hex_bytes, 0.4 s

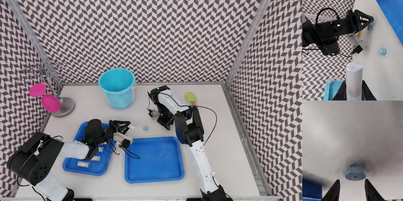R 95 859 522, 28 94 -17, 51 0 86, 40. L -127 760 470, 77 24 59, -9 96 -27, 22. Camera 881, -1 77 64, 100 1 0

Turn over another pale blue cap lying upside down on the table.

8B083C74C7E79657FE918800800800800800800D28
